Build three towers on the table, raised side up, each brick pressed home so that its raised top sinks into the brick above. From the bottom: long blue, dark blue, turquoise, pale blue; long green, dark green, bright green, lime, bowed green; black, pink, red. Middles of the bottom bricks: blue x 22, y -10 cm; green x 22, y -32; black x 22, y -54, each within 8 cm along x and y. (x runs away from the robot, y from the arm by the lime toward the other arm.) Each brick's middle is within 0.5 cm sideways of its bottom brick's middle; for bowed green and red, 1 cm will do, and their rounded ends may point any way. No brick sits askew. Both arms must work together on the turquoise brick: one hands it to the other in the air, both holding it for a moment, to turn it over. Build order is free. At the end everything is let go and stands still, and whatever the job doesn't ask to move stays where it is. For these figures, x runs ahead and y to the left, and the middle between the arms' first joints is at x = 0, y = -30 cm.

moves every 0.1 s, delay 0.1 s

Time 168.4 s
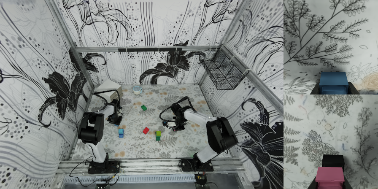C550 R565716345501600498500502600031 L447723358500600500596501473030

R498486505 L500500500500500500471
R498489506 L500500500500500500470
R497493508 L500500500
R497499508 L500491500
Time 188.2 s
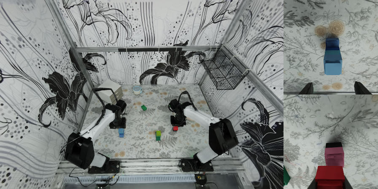C550 R565708344503600495600497494031 L459697339499600502600501501054

R498506505505493503490
R496501508505496503490
R497497507504498503490
R497496506504499503490
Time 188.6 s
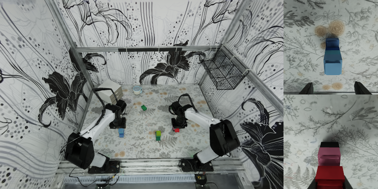C550 R565710344502600497600498500031 L459697339499600502600501501054

R497496505503499502490
R498496505503499502490
R498496504503499502490
R498496504503499503490
R498496504503500503490
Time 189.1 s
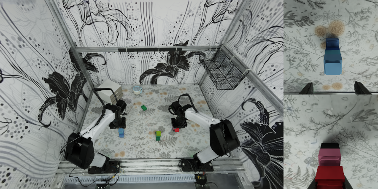C550 R565710345502600497600498500031 L459697339499600502600501501054

R497496504503500503490
R497496503502500502490
R497496503502500502490
R497496503502500502490
R498496503502500502490
R498496503502500502490
R498496503502500502490
R498497503502500502490
R497497503502500502490
R498497503502500502490
R498497503502500502490
R498497503502500502490
R498497503502500502490
R498497503502500502490
R498497502
R498497502
R498498501
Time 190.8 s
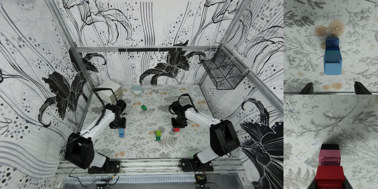C550 R565710345502600498600498500031 L459697339499600502600501501054

R499499500
hold
R498499501 L505501507501498500494
R498500503 L510503513502497501494
R498502504 L521506528504494502500
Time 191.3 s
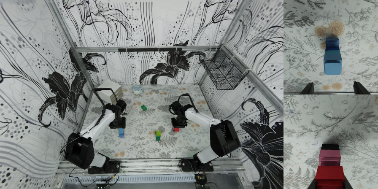C550 R565710346502600499600498500031 L459696340499600502600501503049

R498503505 L530511540506491503500
R498505504 L539514554510486504500
R498507503 L543515563515481505500
R499508502 L545515569518476506500
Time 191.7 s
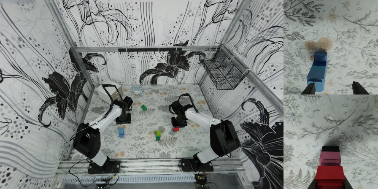C550 R565710347501600500600499500031 L469699350497600506600503509049

R499509500 L545516571520473507500
R499510499 L544516571521471507500
R500510497 L542516570521470507500
R500511496497500500490 L538516566520472507500
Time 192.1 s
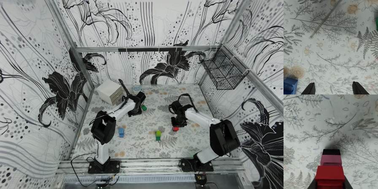C550 R564711348500600501600500500031 L487703375487596524594504535049

R501510495496500500490 L534516561518475508500
R501511493495500499490 L525517547513480508500
R502512492495500499490 L517518535509484508500
R501511492495499499490 L508520522505488508500
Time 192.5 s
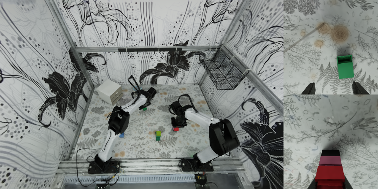C550 R565712347501600500600499500031 L500706395480591537585497553049

R501510493496499499490 L504522516502491508500
R501510493496500499490 L499525507500494508500
R501510493496500499490 L497529502499496507500
R501510493496500499490 L495525497498498507500
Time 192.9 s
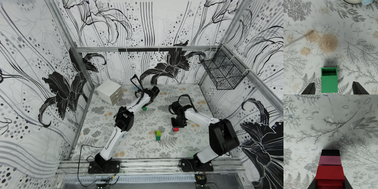C550 R565712347501600500600499500031 L502709400476589538581497559049

R501510493496500499490 L496521497499499506500
R500510493496500499490 L496520497499499506500
R500510493496500500490 L496520497499499506500
R501509493496500500490 L497518497499499506500
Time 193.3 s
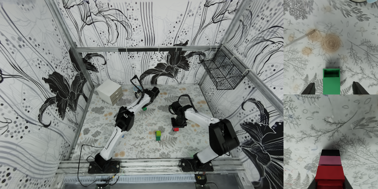C550 R565712347501600500600499500031 L502709400475589537580498559049

R501509493496500499490 L497518497499500506500
R501509493496500499490 L497518497498500506500
R501509493496500499490 L497518497498500505500
R501509493496500499490 L497518497498500505500
R501509493496500499490 L497518498499500505500
R501509493496500499490 L497518498499500505500
R501509493496500499490 L497518497499500505500
R501509493496500499490 L497517497499500505500
R501509493496500499490 L497516498499500505500
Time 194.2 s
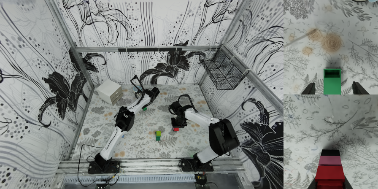C550 R565712347501600500600499500031 L501710399474589537580499560049

R501509493496500499490 L498514498499500505500
R501509493496500499490 L498514499499500505500
R501509493496500499490 L498514499499500505500
R501509493496500499490 L499514500500500504500
R501509493496500499490 L498515499499500505500
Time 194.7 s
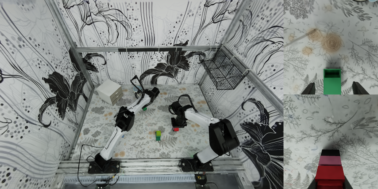C550 R565712347501600500600499500031 L502710400475589537580498560049

R501509493496500499490 L498516498499500505500
R501509493496500499490 L498515498499500505500
R501509493496500499490 L498516499499500505500
R501509493496500499490 L498515499499500505500
R501509493496500499490 L498515499499500505500
R501509493496500499490 L498515499499500505500
R499510482490499500490 L499515498499500505500
R498511470484499500490 L500516497499500505500
R499510468485499500490 L501515496499500504500
R500509466485499500490 L502512495500500503500
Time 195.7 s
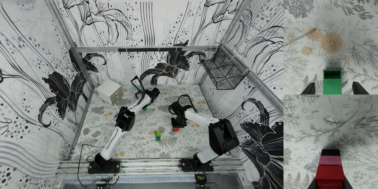C550 R565713346501600497600499500031 L502712399474589537580500559049

R501507470488499500490 L501513496500500503500
R501507470488499500490 L499515496500500503500
R510507478491500496490 L499516498
R519508485494502492490 L498516499
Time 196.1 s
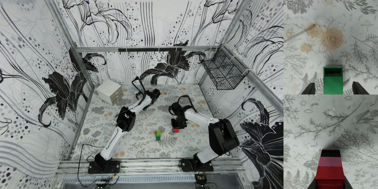C550 R565713345500600497600500500031 L502715398472589535581502559049

R519508485494501492490 L500513500
R517507485493501492490 L500513500
R498507494496499499490 L500511500
R479507504499498506490 L499511500
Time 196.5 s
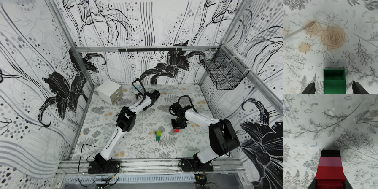C550 R565713345500600497600500500031 L502717398473589535581501559049

R479507504499498506490 L499509500
R482507503499498505490 L499507500
R494510496496499501490 L499506499
R505513489494500497490 L498506499
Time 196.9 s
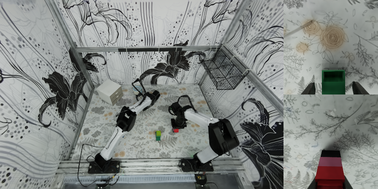C550 R564713345500600497600500501031 L503718398473589536581501559049

R506516487492500497490 L498506499
R507519484491500497490 L498506498
R506519483491500497490 L498506498
R505518483491500497490 L498506498
R505518484491500497490 L498506498
R505518483491500497490 L498506498
R505518484491500497490 L498506498
R505518484491500497490 L498506498
R505518484491500497490 L498506498
R505518484491500497490 L498505499
R505518484491500497490 L499504499
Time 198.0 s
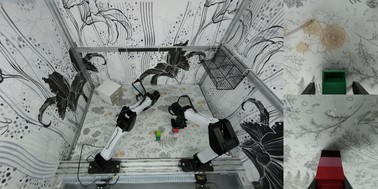C550 R564713345500600497600500501031 L502719398472589536581501559049

R505518484491500497490 L499504499
R505518484491500497490 L498504499
R505518484491500497490 L499504499
R505518484491500497490 L498504499
R505518484491500497490 L498504499
R505518484492500497490 L498504499
R505518484492500497490 L498504499
R505518484491500497490 L499503499
R505518484491500497490 L499503499
R505518483491500497490 L499503499
R505518484491500497490 L499503499
R505518484491500497490 L499503499
R505518484491500497490 L499503499
R505518484491500497490 L499503499
R505518484491500497490 L499503499
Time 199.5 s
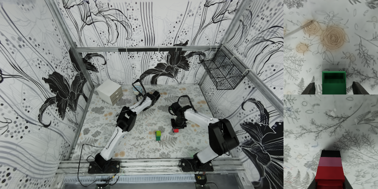C550 R564713345500600497600500501031 L502719398472589536581501559049

R505518484491500497490 L500503499
R505518484491500497490
R505518484491500497490
R505518484491500497490
R505518484491500497490
R500509489494500500529 L500501500500500500460
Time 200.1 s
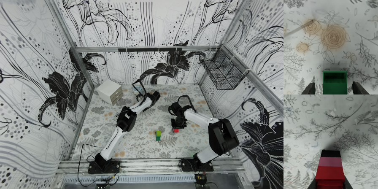C550 R564713345500600497600500501031 L502719398471589536581502559049

R495500493496499502529 L499501500500500501460
R497489497499500501526 L499501500500500501471
R499476505502500500500 L499502499499500500471
R498462507510495502500 L500502499499500500471
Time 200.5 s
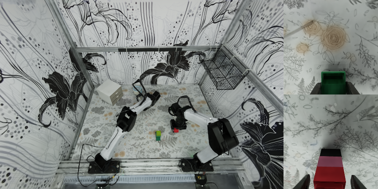C550 R564714344500600495600500501059 L502719398471588537581502559030

R495452508518489505500
R494451506527481507500 L500493499
R493455505531476507500 L501484499
R491465504533473506500 L507468492496501493490
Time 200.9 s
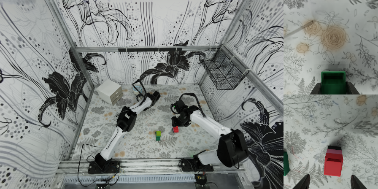C550 R563698345491598518599507513059 L502718398471588537580502559030

R487468509536471507500 L513455485493501486490
R485468513538470508500 L520450473486502475490
R483465515540469509500 L527440466482502465490
R481463517541468510500 L532433464481502458490
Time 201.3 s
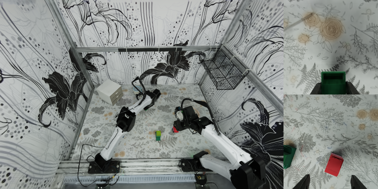C550 R562691344476586545591504542059 L507711392485595527581496558030

R481460517542468511500 L533433465480501454490
R479458516543467511500 L532440465479501453490
R477454514545466512500 L533448462477502454490
R476451512546465512500 L535451461476504453490
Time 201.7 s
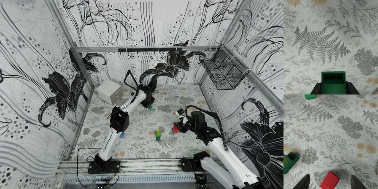C550 R560684347454563562577494563059 L514695384523597510574476562030

R475447510547465512500 L538448464477504452490
R474443507547464512500 L539441464478504450490
R473440504548464511500 L540433465480503449490
R474443502543468510500 L541428465482503451490
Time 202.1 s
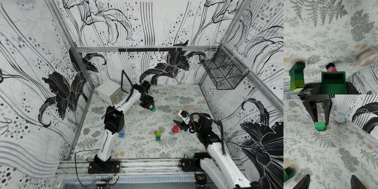C550 R557675350430531564560476576059 L522688373558581488562466571030

R475446500540472508500 L541424466484503452490
R477452499534477506500 L538431472489503460490
R480459499529482505500 L534439477492503467490
R479469500520488504500 L532450482497504475490
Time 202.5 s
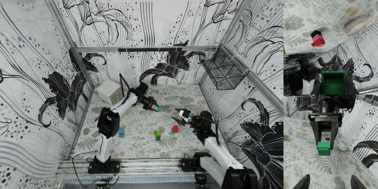C550 R551667353416510553546459579059 L531677365581555481547459578030

R478475502514492503500 L528460484499504482490
R483481500509495502500 L518467489501504486490
R491484501507498502500 L509469493502504489490
R497484502506500502500 L503471494502504490490
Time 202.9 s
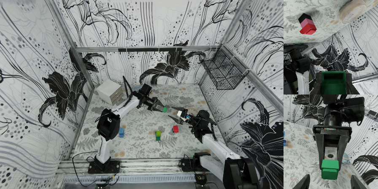C550 R546664353412505548540454579059 L538674363585548479544457579030

R497486502505500502500 L501472494502504491490
R497488502504500501500 L501472494502504491490
R497489501503500501500 L501473494502504491490
R497489501 L500473494502504491490
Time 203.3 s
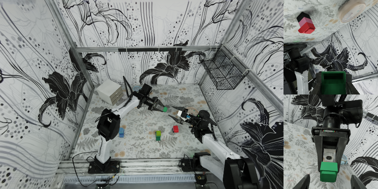C550 R546663353413504548541452578059 L538674363585548479543457579030

R497489501 L500473494503504492490
R497489501503499501500 L500474493502504492490
R497489501503499501500 L500474493502504492490
R497489501503499501500 L500474494502504492490
R497489501503499501500 L500474494502504492490
R497489501503499501500 L500474494502504492490
R497489501503499501500 L500474494502504492490
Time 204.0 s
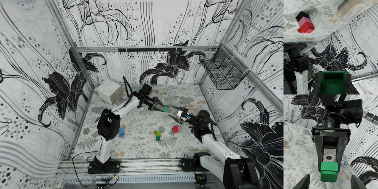C550 R546663353413504548541452578059 L538673363586547479543457579030

R498491501 L500474493503504492490
R499495500 L500474493503504492490
R500498500 L500476494503504493490
L500479495502503493490
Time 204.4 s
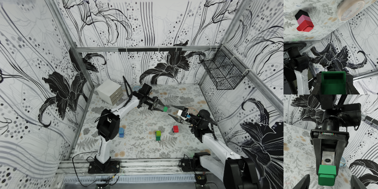C550 R546661353412502548541451577059 L539672363586546479543456579030

L500481495501503494490
L500481495502503494490
L500482495502503494490
L500482495502503494490
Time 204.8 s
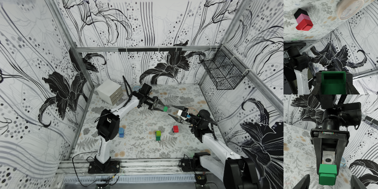C550 R546661353412502548541451577059 L539671363586546479543455579030

L500482495502503494490
L500482495501503494490
L499483494501503495490
L499485495501503495490
